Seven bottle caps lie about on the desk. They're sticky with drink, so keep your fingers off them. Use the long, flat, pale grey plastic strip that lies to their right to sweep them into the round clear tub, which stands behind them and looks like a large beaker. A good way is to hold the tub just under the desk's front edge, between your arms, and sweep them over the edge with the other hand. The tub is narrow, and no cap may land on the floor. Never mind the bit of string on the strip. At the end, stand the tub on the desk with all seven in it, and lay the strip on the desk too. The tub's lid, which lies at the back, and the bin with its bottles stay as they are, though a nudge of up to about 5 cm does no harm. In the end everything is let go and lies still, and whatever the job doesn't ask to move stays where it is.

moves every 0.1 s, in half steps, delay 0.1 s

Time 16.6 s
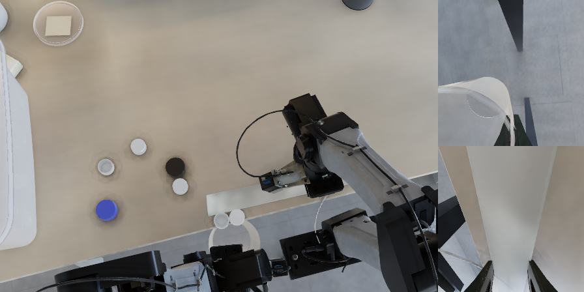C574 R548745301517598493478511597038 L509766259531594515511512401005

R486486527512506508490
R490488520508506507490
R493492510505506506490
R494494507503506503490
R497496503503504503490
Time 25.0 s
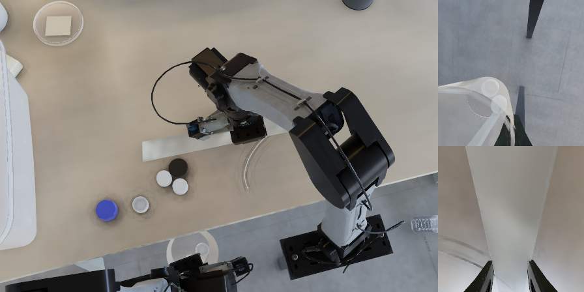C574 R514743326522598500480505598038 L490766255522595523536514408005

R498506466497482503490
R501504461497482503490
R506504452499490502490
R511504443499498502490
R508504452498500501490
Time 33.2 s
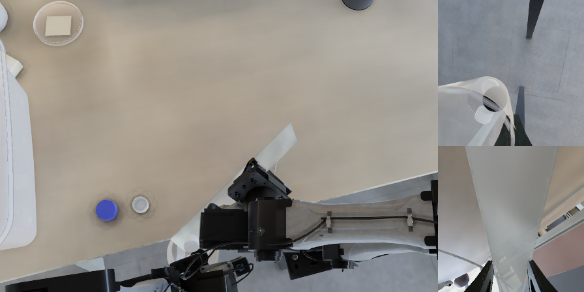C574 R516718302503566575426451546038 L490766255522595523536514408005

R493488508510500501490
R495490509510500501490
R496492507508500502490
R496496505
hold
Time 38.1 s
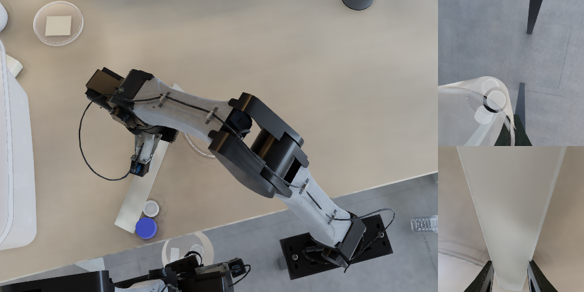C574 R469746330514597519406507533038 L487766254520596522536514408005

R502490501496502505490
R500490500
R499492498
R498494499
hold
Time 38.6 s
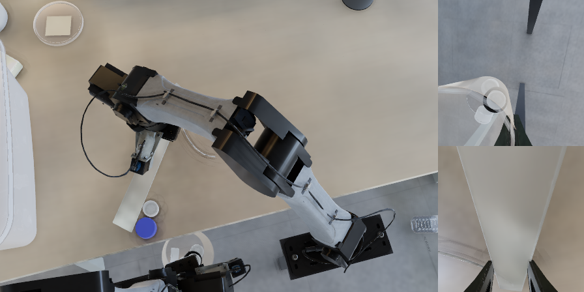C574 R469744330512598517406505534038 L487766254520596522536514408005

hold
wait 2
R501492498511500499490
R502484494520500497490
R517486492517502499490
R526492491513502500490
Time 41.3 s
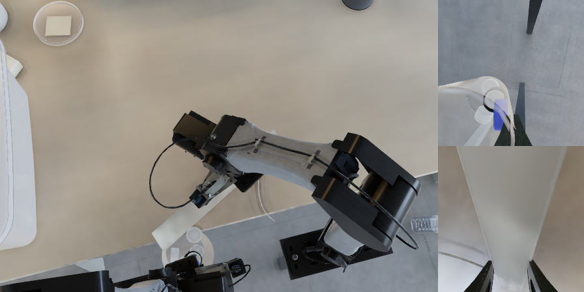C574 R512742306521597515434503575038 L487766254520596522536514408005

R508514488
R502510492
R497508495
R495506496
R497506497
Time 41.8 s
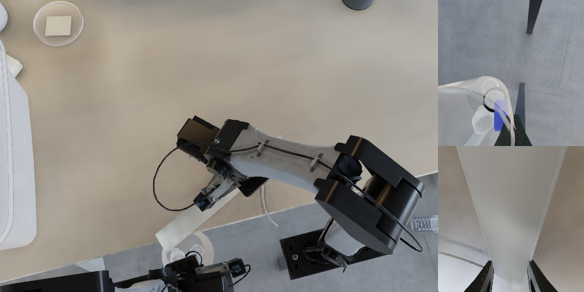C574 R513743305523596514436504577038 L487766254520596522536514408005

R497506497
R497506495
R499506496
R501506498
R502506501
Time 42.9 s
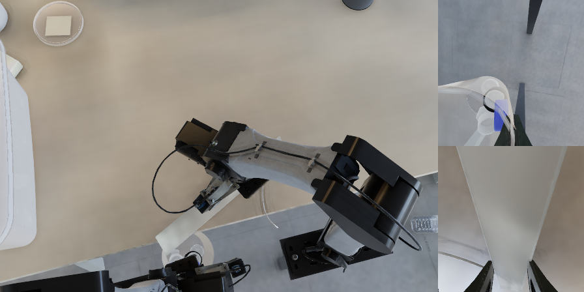C574 R513743304524596513435505576038 L487766254520596522536514408005

hold
R507470525503502503490 L534498483502502492495
R514438552505502506490 L568496466502504486495
R540444568506514508490 L578486461503504482495
R553458580509524511490 L580470469504502480495
R585480586508536509490 L553438484501498484495
R607492590507544506490 L532410497497498489495
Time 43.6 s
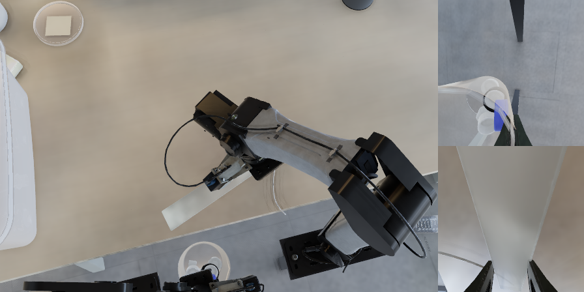C574 R523739315524597509449504586038 L496764246526595520530511405005

R615496592507546506490 L527374502494498486495
R613500583505544504490 L533352501489500480495
R590506564501534502490 L535340502489500480495
R568512553499526502490 L532338503491502483495
R532516532501512502490 L529342507492504483495
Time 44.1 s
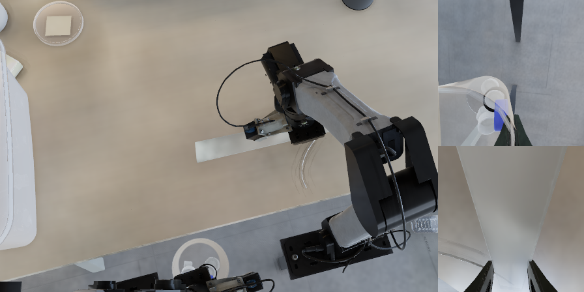C574 R544742329525597502481503598038 L495739247526595516533507406005

R510520515502502501490 L527348508494506484495
R499512502 L518370522496506486495
R498510491 L515390536498506487495
R502504494 L499432566501506490495
L490462591502506492495
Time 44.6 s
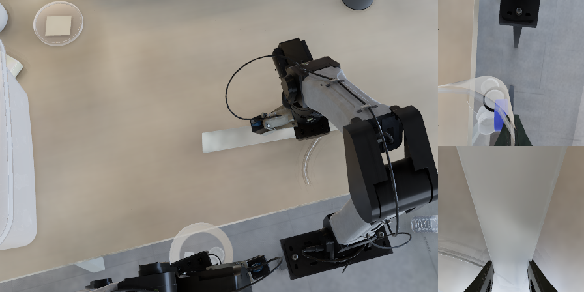C574 R546745330524597502483502598038 L496717254530594514537502407005

L477486614503504497495
L476494624503504497495
L478494623502502494495
L480490617502502492495
L490496589501502490495
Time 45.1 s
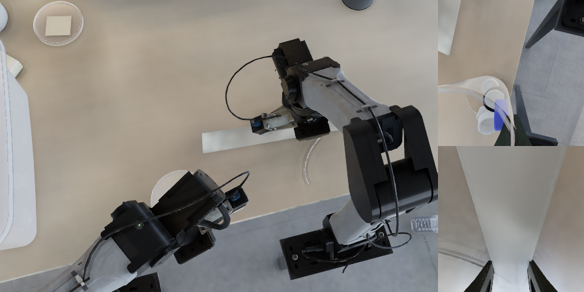C574 R546745330524597502483502598038 L487720280526595516549501413005

L500506565500504492495
L507516525500506494495
L510526503497504495495
L508518488500504494495
L504508480497504495495
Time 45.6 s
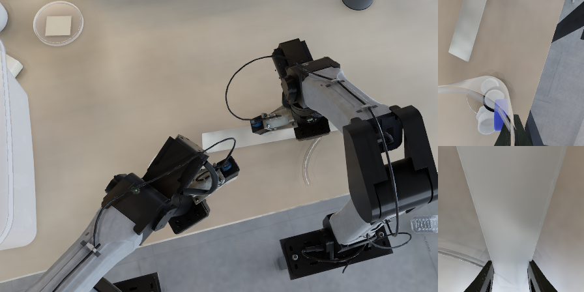C574 R546745330524597502482502598038 L486724287527595516550500414005

L506496487500502494495
L505498489500502494495
L505498491
L507498492
L507498492
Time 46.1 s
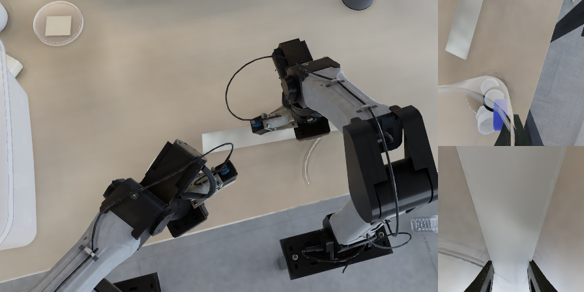C574 R546745330524597502482502598038 L486724286528594517550501413005

L507498492
L506498493
L506498495
L505498497
L502498499
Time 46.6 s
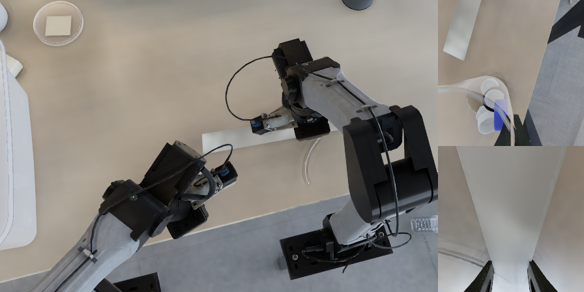C574 R546745330524597502482502598038 L486724285530594516550499413005

hold
hold
hold
hold
R498498499500500500517 L499498502499500502516
R500498500500500500517 L499498502499500502516
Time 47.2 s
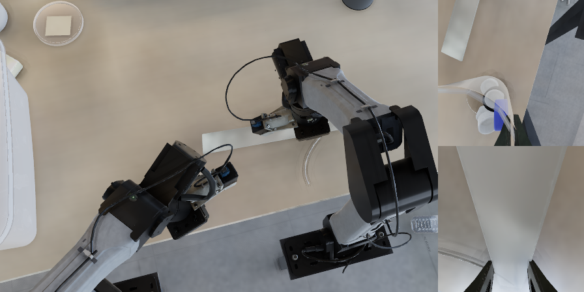C574 R546745330524597502482502598038 L487724285530594516549499413008

R500498500500500500515 L499496502500500500512
L499496502
R500494500 L499490502
R500490500 L499484502
R500464500 L499458502
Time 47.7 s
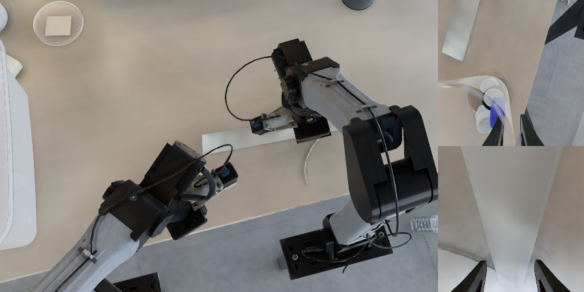C574 R546745330524597502482502598053 L486724284530594515549498413020

R500440500 L502430507
R495410515506500502500 L503406509507500498500
R492390527513500504500 L503398509507500498500
R492394527513500506500 L498396508507500496500
R493404523513500506500 L494398507507500496500
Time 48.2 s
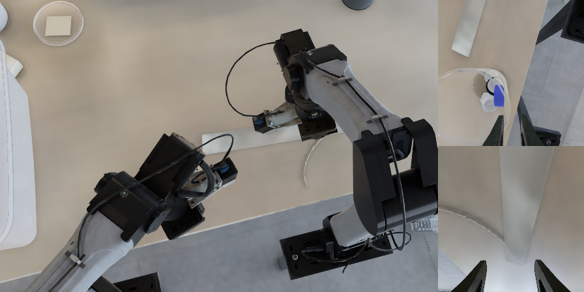C574 R546731328526597498482507598053 L485709283528595513549497413020

R493434523512500503500 L495426509507500496500
R494458521512500503500 L503452511507502496500
R495474515508500502500 L499478510
R497478512508500502500 L498486508
R497478512508500502500 L498488508
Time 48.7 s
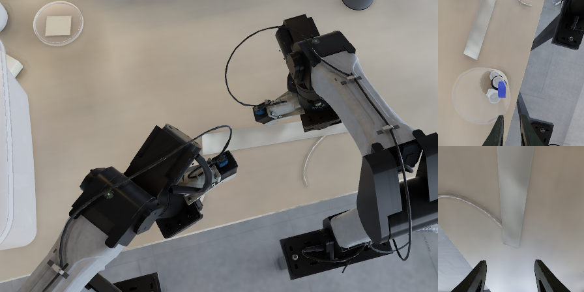C574 R546725329525597500482505598053 L486700283530594515549498413020

R497480512508500502500 L498488508
R497480512508500502500 L500488508
R497482510506500502500 L500490508
R498488506 L500492508
R499494504 L499498504
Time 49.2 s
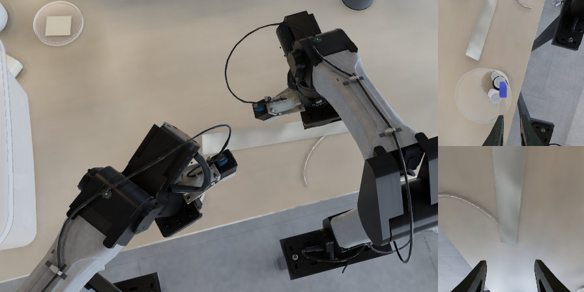C574 R545723331524597503482502598053 L485699284531594516549499413020

hold
hold
hold
hold
hold
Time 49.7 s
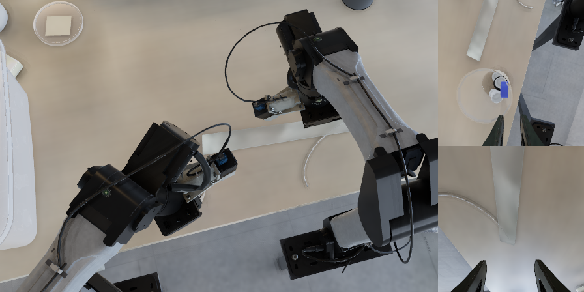C574 R545722331524597503482502598053 L485699284530594515548499412020

hold
hold
hold
hold
hold
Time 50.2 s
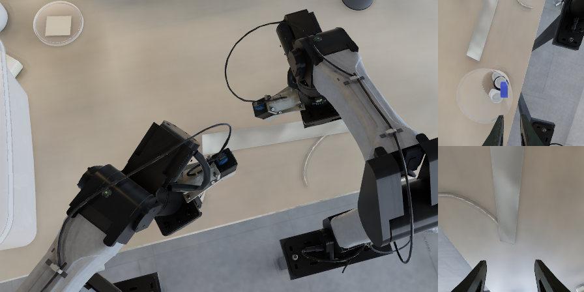C574 R545722331524597503482502598053 L485699284530594515548499412020

hold
hold
hold
hold
hold
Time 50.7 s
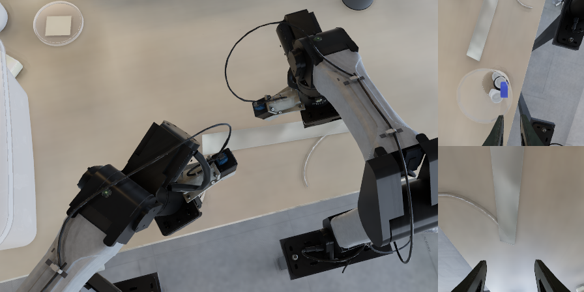C574 R545722331524597503482502598053 L485699284530594515548499412020

done
